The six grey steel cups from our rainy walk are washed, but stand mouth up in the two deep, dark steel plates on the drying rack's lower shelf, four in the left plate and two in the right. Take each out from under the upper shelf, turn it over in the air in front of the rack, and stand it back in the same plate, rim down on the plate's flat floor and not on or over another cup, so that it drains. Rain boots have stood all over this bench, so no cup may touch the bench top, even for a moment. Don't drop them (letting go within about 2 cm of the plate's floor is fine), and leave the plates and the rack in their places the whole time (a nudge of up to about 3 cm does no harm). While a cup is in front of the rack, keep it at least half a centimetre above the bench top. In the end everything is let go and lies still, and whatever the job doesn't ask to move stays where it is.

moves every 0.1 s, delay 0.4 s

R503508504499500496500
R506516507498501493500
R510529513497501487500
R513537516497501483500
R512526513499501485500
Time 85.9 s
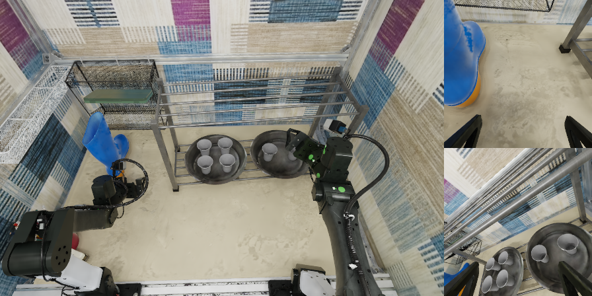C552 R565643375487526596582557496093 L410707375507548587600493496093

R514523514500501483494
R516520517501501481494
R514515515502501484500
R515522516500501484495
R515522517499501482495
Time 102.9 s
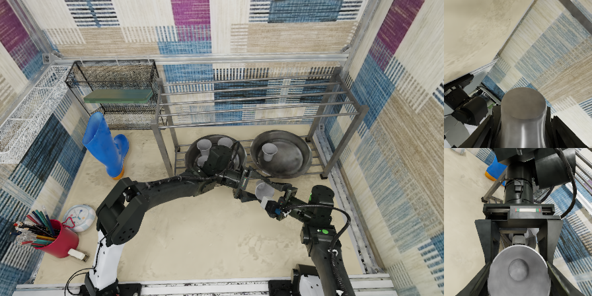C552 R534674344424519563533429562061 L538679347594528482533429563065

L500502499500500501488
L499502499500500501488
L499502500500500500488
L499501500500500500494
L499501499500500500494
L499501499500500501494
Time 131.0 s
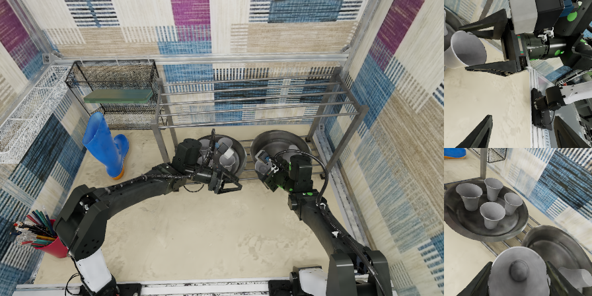C552 R537678371452541578569463562060 L516669346595528488510433426068

R478481462525477496500 L493492498473491502500
R479481465524479497500 L493492498473491502500
R480482466523480497500 L494493498472491502500
R482482467523482498500 L494494498472491502500
R484480469522484498500 L494494498472491501500
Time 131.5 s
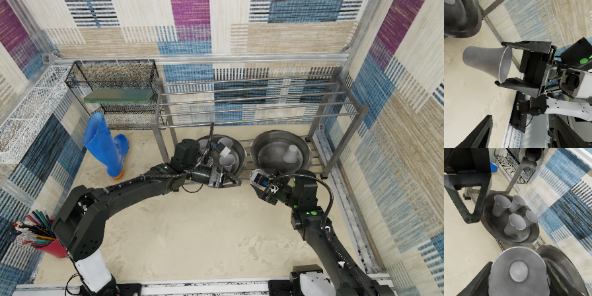C552 R530676357436530571550446568060 L514669347595528489520413455068

R488491481514488499500 L494491497473491501500
R491502492507491499500 L494487496474491500500
R495505497504494499500 L496493498478492500500
R496502496504496499500 L498500499481493501500
R497496495506497500500 L499507501484495502500
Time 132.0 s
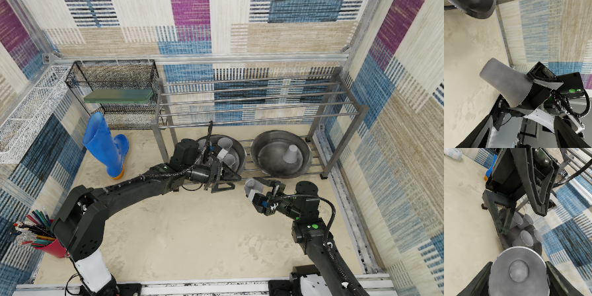C552 R525673347424521562536434566060 L514669347595528489526405485068

R497490494508497500500 L499510502487496502500
R498491494508497500500 L499511502490497502500
R498491495508497500500 L500514503487496503500
R498492495507497501500 L500515503484495503500
R499494497505498501500 L500515503482494503500
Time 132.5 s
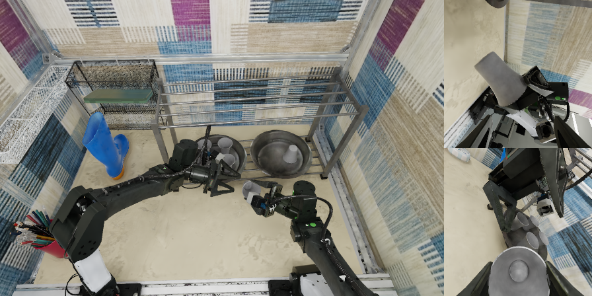C552 R523676347422522558532435568060 L513669347596528489529405514068

R499496498 L500513503479493503500
R500498500 L499513504475491503500
L499512503474491503500
L498512503475491503500
R501502501 L498512503478492503500
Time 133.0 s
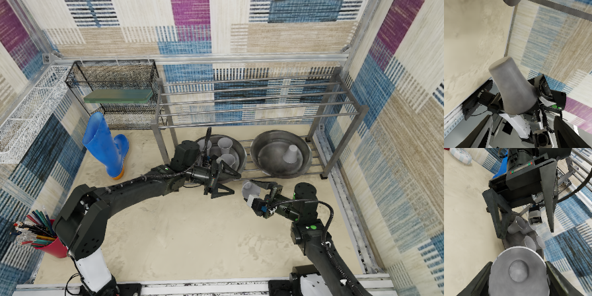C552 R522674345420519557531431565060 L514672348595528489531410531068

R501502501 L498511503481493503500
R501502501 L498511503486495503500
R501502500 L498510503491496502500
L498509502494497502500
L498508502496498502500
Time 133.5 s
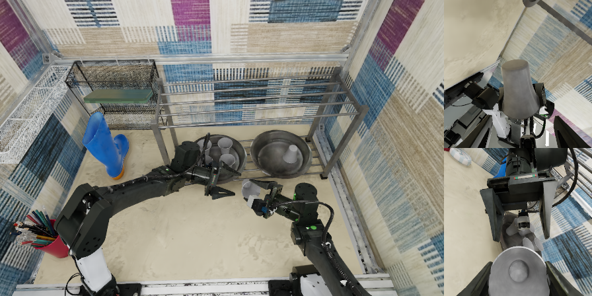C552 R522673345420517557530429564060 L514673348595528489529422556068

L498508502497498502500
L498508502498498501500
L499508501498498501500
L499507501
L500504501
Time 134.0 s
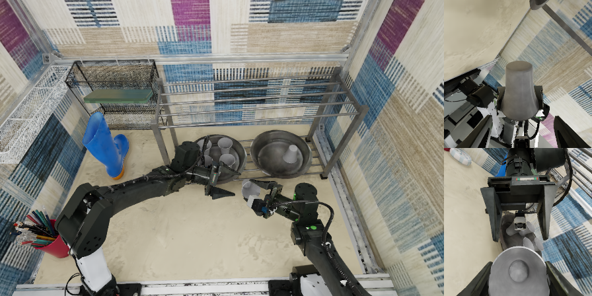C552 R522673345420517557530429564060 L514674349595528489529428563068

hold
hold
hold
hold
hold
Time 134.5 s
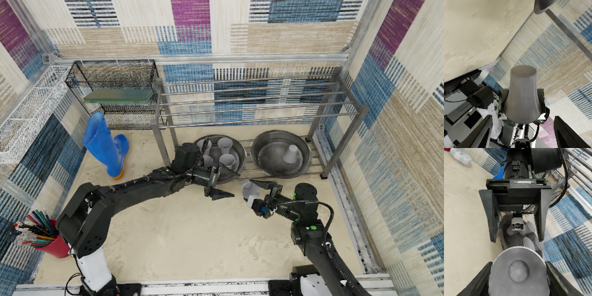C552 R522674345420518557530430564060 L514676349595529490528430565068

L508502499
L516504498
L522506498
L525505497
L523498499
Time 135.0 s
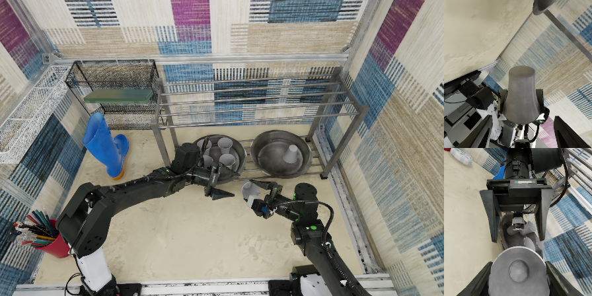C552 R522674345420518557530430565060 L514676349595529490528429565068

L519492502502500498500
L516490504502500498500
L515491503502500498500
L514493501
L514495500
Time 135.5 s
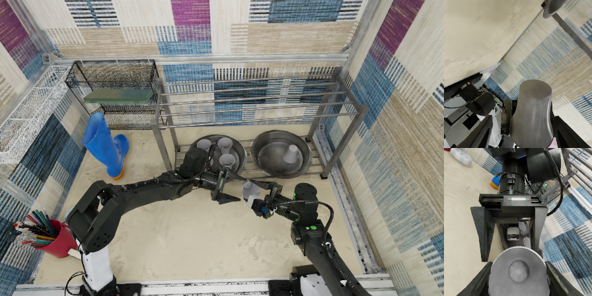C552 R522674345420518557530430565060 L519681348595531489530431567068

L514494500
L514493501
L511492501502501498500
L508491501502501498500
L507491501
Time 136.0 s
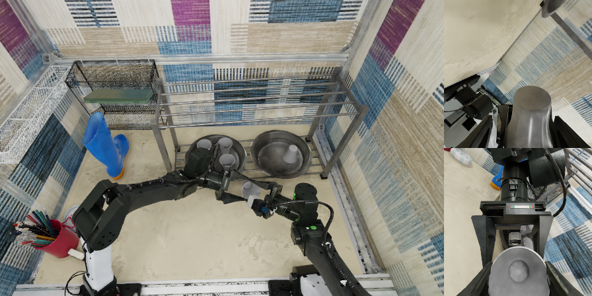C552 R522674345420518557530430565060 L523682348595530490529431567068

L506491501
L506491501
L506492501
L505493500
L503497499
hold
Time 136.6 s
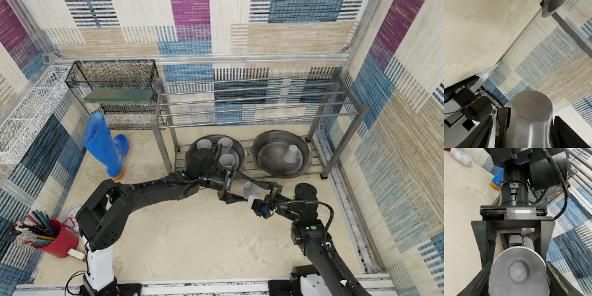C552 R522674345420518557530430565060 L525682349595530490529431566068

hold
hold
L500500500500500500494
L500499500500500500494
L500499500500500500488
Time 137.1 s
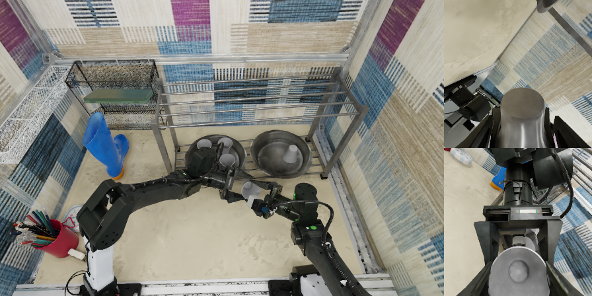C552 R522674345420518557530430565060 L526680349595529490529430565068

L500499500500500500488
L500500500500500500488
L500500500500500500488
L500500500500500500488
L500500500500500500494
L500500500500500500494
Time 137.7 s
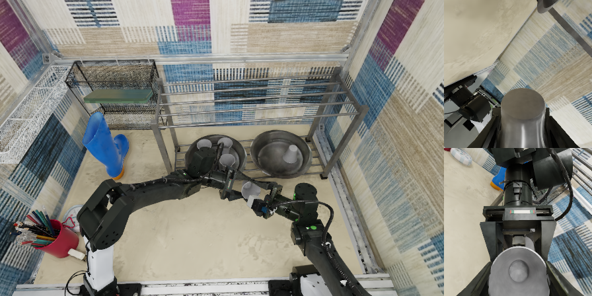C552 R522674345420518557530430565060 L526680349595529490529430565051

L500500500500500500494
L500500500500500500504
hold
hold
R500500500500500500527
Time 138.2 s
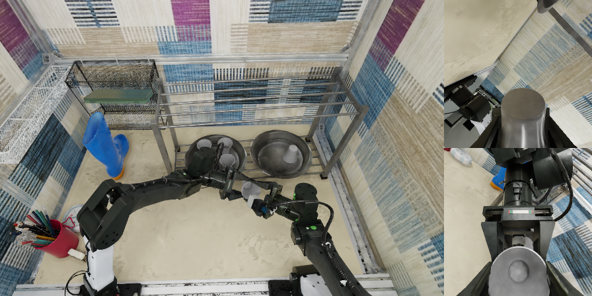C552 R522674345420518557530430565060 L526680349595529490529430565049

R500500500500500500527
R500500500500500500517
R500500501
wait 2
R506494496503500500500
R513489491506500500500
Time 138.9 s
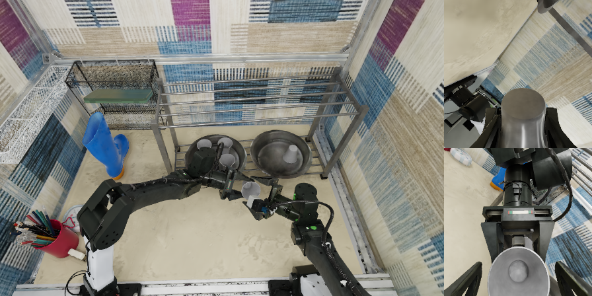C552 R522674345420518557530430564085 L526680349595529490529430565049

R524490486506500499500
R528498483504498497500
R520506485501497497500
R514514487496494498500
R509516489494493500500
R512516492492495500500
R510512493494495501500
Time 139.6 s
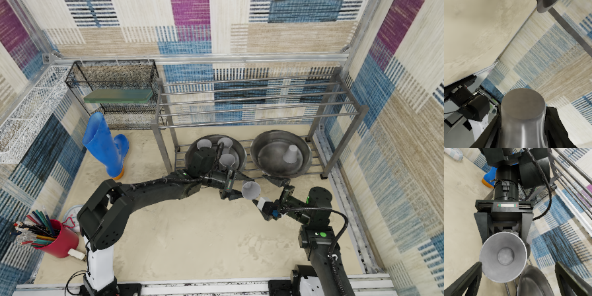C552 R531669343423513563534424556086 L527680349595529490528430565049

R505505494497495500500
R501500495496495501500 L499500500516504498500
R498496497494495502500 L499500500531509497500
R499494499489496504500 L499500500551515495500
R500495500484497505500 L499500500565519494500
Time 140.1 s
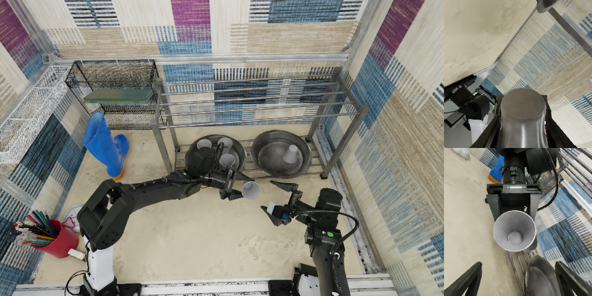C552 R537675341422518560532429562086 L527680349595529490528430565049

R500496500480497506494 L499500500574521493500
R500496499478497507494 L499500500579522492500
R500498497477497507488 L499500500581523492500
R499499496477498507488 L500500500583524492500
R498497495480498507488 L500500500583524492500
